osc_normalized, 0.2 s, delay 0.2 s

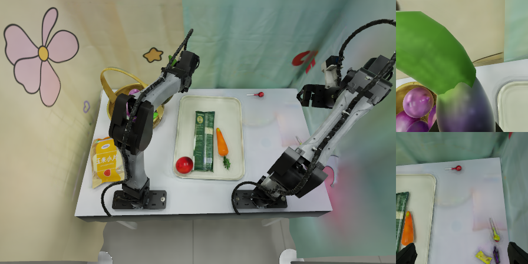R 251 -358 332, 61 7 -79, 0 -100 -9, 93. L 462 111 171, 65 26 -71, -4 -92 -38, 40. Camera -199 30 902, 49 -2 -87, -1 -100 2

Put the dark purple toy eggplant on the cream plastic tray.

[0.000, 0.000, 0.000, 0.000, 0.000, 0.000, -1.00, -0.188, -0.292, -0.078, -0.217, 0.220, 0.174, 0.29]
